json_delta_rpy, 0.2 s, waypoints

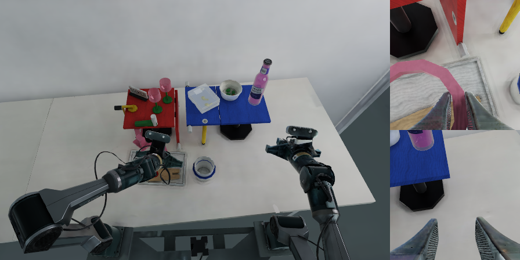R 247 -319 252, 80 -7 -60, -12 -99 -3, 38. L 261 97 156, 58 -18 -80, -30 -95 0, 15. Camera -123 11 916, 54 -3 -84, -4 -100 1

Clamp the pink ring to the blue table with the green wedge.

{"right": {"position": {"x": 44.8, "y": 143.4, "z": -0.4}, "rotation": {"roll": 3.4, "pitch": 2.9, "yaw": 24.8}}, "left": {"position": {"x": -25.9, "y": 21.2, "z": -3.9}, "rotation": {"roll": -0.3, "pitch": 5.4, "yaw": -15.0}, "grip": 0.00}}
